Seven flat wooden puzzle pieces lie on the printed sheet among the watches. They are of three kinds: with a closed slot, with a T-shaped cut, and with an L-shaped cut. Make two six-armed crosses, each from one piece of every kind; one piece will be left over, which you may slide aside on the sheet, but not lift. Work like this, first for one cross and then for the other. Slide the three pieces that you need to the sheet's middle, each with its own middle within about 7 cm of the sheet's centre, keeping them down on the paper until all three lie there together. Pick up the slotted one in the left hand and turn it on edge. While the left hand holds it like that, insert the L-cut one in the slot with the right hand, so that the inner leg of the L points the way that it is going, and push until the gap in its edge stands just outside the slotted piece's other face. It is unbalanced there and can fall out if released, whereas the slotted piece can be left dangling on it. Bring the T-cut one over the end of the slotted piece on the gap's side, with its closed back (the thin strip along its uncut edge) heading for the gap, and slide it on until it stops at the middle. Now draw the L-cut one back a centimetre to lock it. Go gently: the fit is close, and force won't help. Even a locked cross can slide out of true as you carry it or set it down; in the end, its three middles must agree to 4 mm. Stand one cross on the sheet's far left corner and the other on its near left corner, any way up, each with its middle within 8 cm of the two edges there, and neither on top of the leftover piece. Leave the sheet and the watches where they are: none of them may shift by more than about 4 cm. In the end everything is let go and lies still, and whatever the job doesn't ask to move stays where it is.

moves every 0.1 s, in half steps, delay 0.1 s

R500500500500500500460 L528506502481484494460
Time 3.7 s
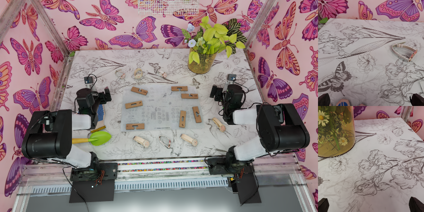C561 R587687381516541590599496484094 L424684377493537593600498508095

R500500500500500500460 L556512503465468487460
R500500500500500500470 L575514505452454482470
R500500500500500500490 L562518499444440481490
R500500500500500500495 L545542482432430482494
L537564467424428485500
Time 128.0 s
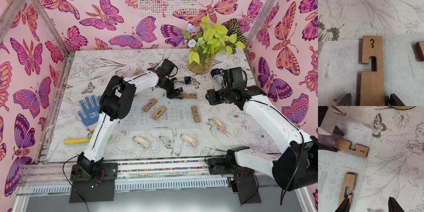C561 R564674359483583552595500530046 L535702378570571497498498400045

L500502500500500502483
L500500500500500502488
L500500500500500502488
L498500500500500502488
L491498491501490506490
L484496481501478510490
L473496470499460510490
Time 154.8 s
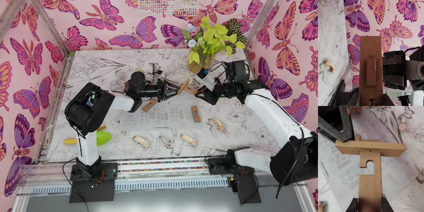C561 R544663356439570536553503584027 L525663360600501506501400503027

R481486518 L502488502
R481486518 L504488500
R480486520 L504488498
R482488520 L504488498
R481488518 L504488498
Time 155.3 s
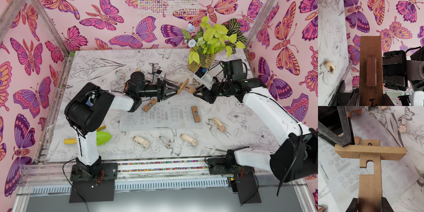C561 R543663358439570536554503584027 L525663360600501506501400503027

R481488518 L504490500
R481488518 L504490500
R481490518 L502492500
R483492516 L502494500
R483494516 L500496500
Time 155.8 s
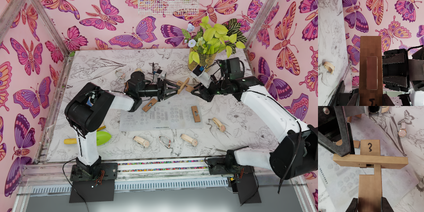C561 R540663359438570537553503585027 L525662360600500506500400502027

R483494516
R481494516
R481494516
R481494516
R481496516
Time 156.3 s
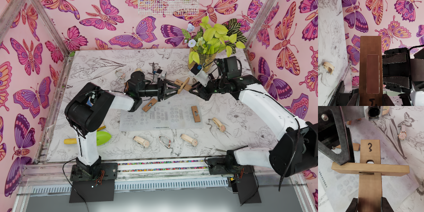C561 R538662361438569537553502585027 L525662360600500506500400502027

R481496516
R487496513
R493498511
R495498508
R495498508
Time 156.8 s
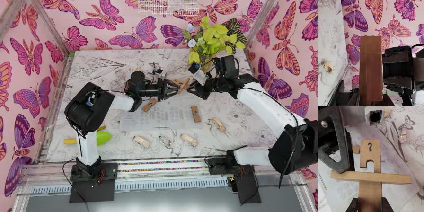C561 R536662362438569537552502585027 L525662360600500505500400501027

R497498508
R497498508
R497498506
R499498506
hold
hold
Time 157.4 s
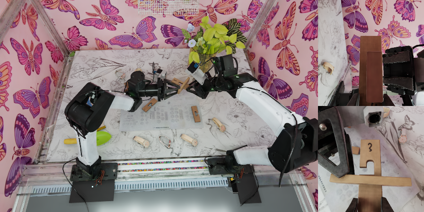C561 R535662363438569537553502585027 L525662360600500506500400501027

hold
R504500502
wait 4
L500502500500500502519
L500500500500500502519
L500502500500500502515
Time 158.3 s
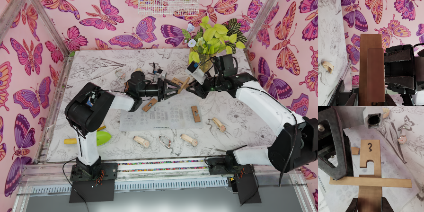C561 R535661363438569538553501585027 L525662359600500504500400502037

R501506492 L495500512500494500500
R501510488494498501490 L494498519500492500500
R501510488494498501490 L495498516500492500500
R501510488 L475498514500492500500
R501510488 L457496512502494500500
R501510488 L419498515502494502500
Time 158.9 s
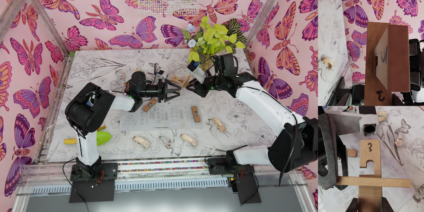C561 R535661364438568539554500584027 L526662358600501502501400502045

R501508488 L393500515504498504500
R501506490 L402518505520502520500
R501506494 L425538493534508539500
R501504488489506509490 L450558476543512554500
R501502484480512520490 L459574469546514564500
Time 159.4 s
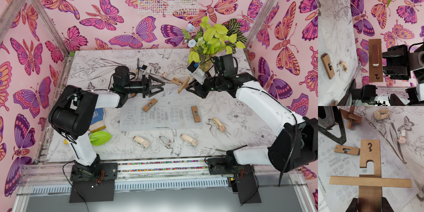C561 R535662363438569537553503585027 L507663364599510509511401491045

R500498478472518529490 L458586474548512570500
R500492478469520535490 L448598476547506574500
R496486478469520537490 L444598479549506576500
R494484480469520539490 L442590483553506576500
R492484483469520541490 L443580487555506575500
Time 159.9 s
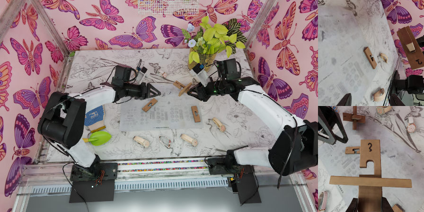C561 R537664358431566531560527575027 L500674360588545513546421460045

R492482483471520541490 L445578487557506575500
R493480485471520541490 L442582485555504575500
R491478485471520541490 L439584489553502576500
R493478487471520541490 L437578495555502575500
R493480487471520541490 L436570504559500573500
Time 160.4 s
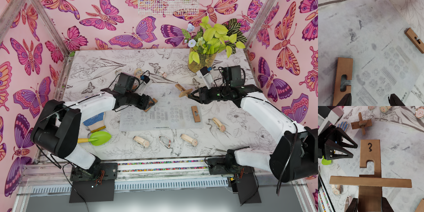C561 R537665353422556528560556557027 L492687357563572530569465437045

R495478486471520539490 L453544510545500552500
R493478487471520539490 L468518519531498531500
R495476488473520538490 L484498523519496514500
R495478488473520540490 L491496515513496507500
R497478490473522540490 L495498508506496503500
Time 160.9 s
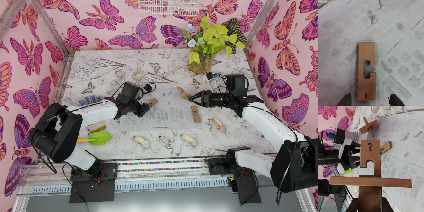C561 R537666349415546528553576536027 L486694356544579543573497431045

R497476492473522540490 L496500504
R496472500485516529490
R497470508494508519490
R495472514503504510490 L500502496
R497478512507502505490 L500502496
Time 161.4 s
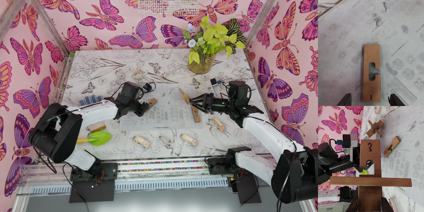C561 R537665345411534531540591514027 L486694358542578546574500432045

R497480512508502503490
R499482510508502501490
R499486508508500501490
R499488506506500501490
R499490506
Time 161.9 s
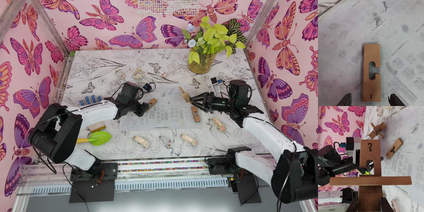C561 R537664346411532532538591515027 L485694357542578546574500432045

R498492504
R500496502
hold
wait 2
L500516498
L500526498
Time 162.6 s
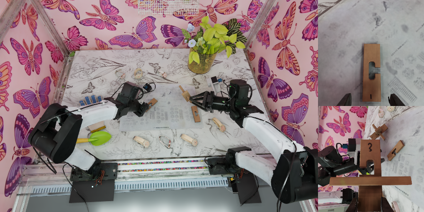C561 R536663347411531533538591517027 L485694357542578546574500433045

L500532500
L502532504
L503528506
L503526506
L503524506
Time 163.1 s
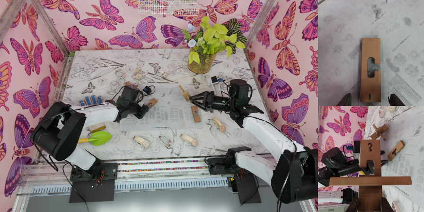C561 R536663347411531532538591517027 L485698356542578546574500433045

L503526506
L502528504
L502524504
L500518504
L502512504
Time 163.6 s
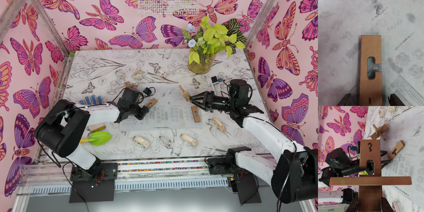C561 R536663347411531532538591517027 L485701357543578546574500433045

L500510504
L500512502
L500512502
L500510502
L500506500
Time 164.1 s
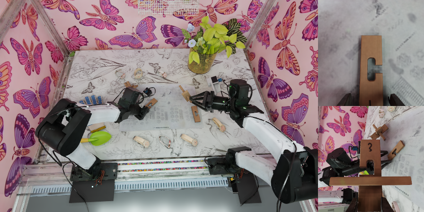C561 R536663347411531533538591517027 L485702357543578546574500433045

hold
hold
hold
hold
L500500500500500500469
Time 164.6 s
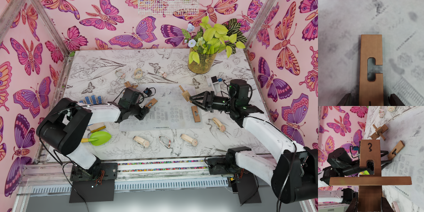C561 R536663347411531533538591517027 L485702357542578546574500433045

L500500500500500500469
L500500500500500500483
L500500500500500500488
L500500500500500500488
L500500500500500500488
L500472500
L500444500
L506404497500506496490
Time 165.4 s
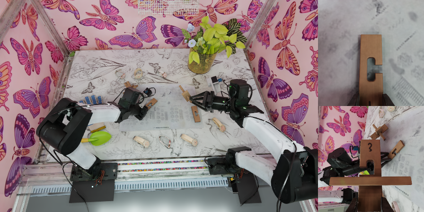C561 R536663347411531533538591517027 L485702357542578546574500433027

L512370499499510490490
L518354496497516484490
L519358484491522485490
L514366475487524487490
L513370467485526487490
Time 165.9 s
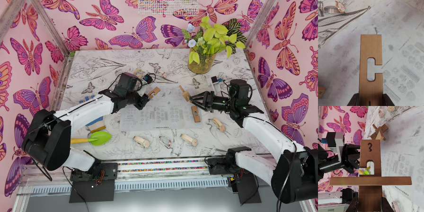C561 R536663347411531532538591517027 L489677359551573545570495429027

L515370463485526485490
L517368462485528485490
L534384455484528483490
L550402449486528483490
L567446442485528485490
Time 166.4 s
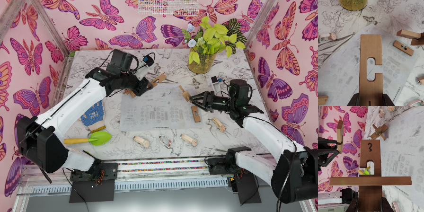C561 R536663347411531532538591517027 L494650358564568536560486421027

L581476441483526485490
L578486449483522487490
L571484460487518485490
L562476472493514485490
L556472477497510484490
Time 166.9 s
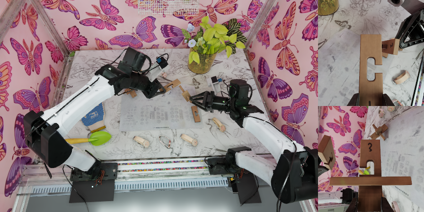C561 R536663347411531532538591517027 L507648350571567521548477415027

L551470483499510486490
L543470488501508486490
L538470493501506486490
L528472494503506488490
L524478496501506490490
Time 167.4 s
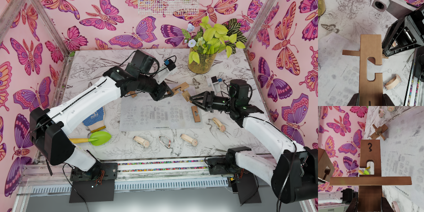C561 R536663347411531532538591517027 L515648346575565516543472414027

L522484498501506492490
L522488498501504492490
L524490498501504492490
L520488498503504492490
L514490499501504494490
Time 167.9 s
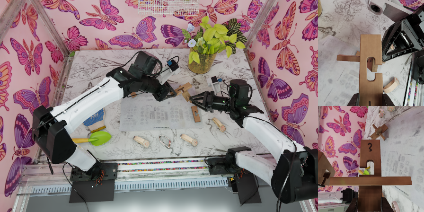C561 R536663347411531532538591517027 L518648346576563515541471414027

L510492497501504494490
L508492495500504496490
L506492495
L506494495
L506494495
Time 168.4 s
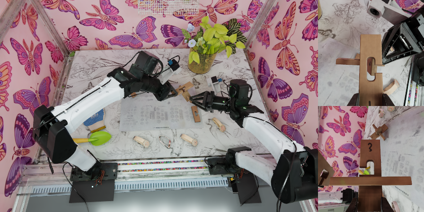C561 R536663347411531532538591517027 L519648346577562515541471413027

L504494496
L504494498
L502494500
L502494502
L500496502
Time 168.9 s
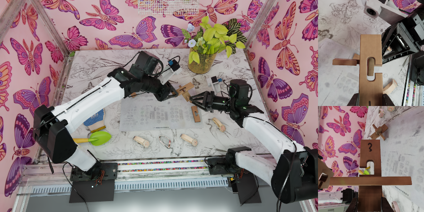C561 R536663347411531532538591517027 L520648346578561514539470413027

L500496502
L500496502
L500496502
L500496502
L500496502
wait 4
L504504504
L507508505500502500490
L511512507498502500490
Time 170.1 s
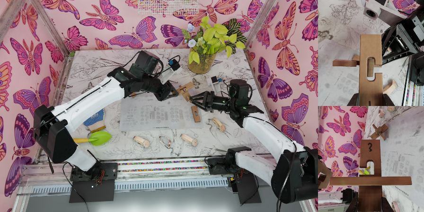C561 R536663347411531532538591517027 L520647346578561514539470413027

L510514505
L508512503
L506510501
L506510499
L504510498
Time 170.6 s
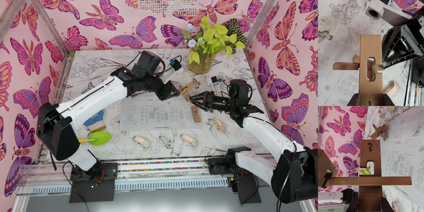C561 R536663347411531532538591517027 L521649347578561514539470413027

L502512496
L502512496
L501514494
L499514494
L499512494
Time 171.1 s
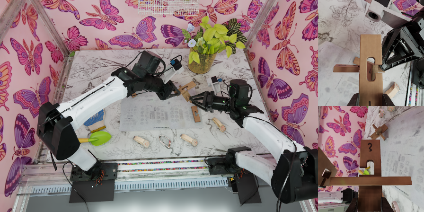C561 R536663347411531532538591517027 L522649348579560514538470412027

L498512496
L498510496
L498508498
L500506498
hold
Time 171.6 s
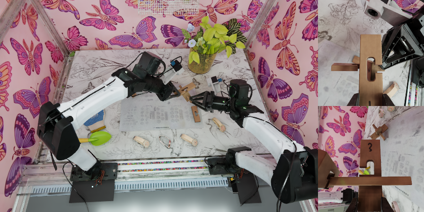C561 R536663347411531532538591517027 L522650347578561513538470413027

hold
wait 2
L500502496
L501502492
L501504488
L501504484498500500490
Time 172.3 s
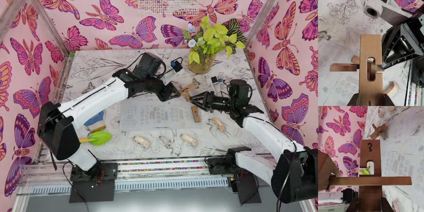C561 R537663347411532532538591516027 L522651347579561513537470412027

R500496502 L495504484
R498494502 L489506485
R498492502 L485506485
R498494502 L485508485
R498494500 L485506487
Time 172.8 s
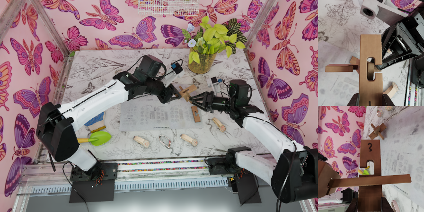C561 R537664346411532532538591515027 L523651346580559513536470412027

R498494502 L487506487
R498494502 L487506487496498504490
R498494502 L487506489496498504490
R498494500 L487506489494498505490
R500494500 L487506487495498507490
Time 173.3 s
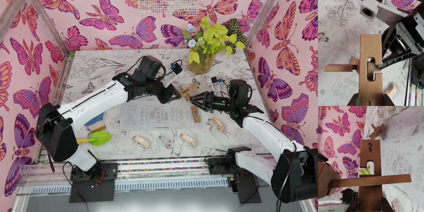C561 R537664347411532532538591516027 L523651345580558513536470412027

L487508489495500507490
L489508491495500507490
L491510493
L495508494
L496508496
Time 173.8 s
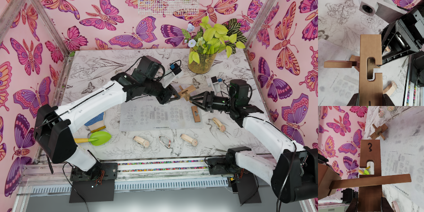C561 R536663347411531532538591516027 L522651344579559513537469412027

L496508496
L496508496
L498508498
L498506498
L498506498
L498504500
L498504500
L498504500
L498504500
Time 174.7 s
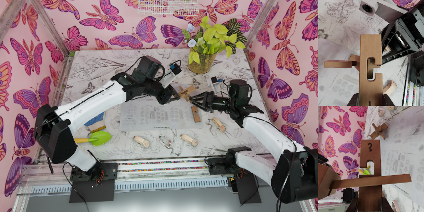C561 R537663346411531532538591516027 L522651344579560512537469412027

L498504500
L500504500
L498504500
L500504500
L500504500
L500506500510498505490
L502506500519496508490
L504506498527494512490
L504506498531492513490
L506508499533492513490
L506508499535492513490
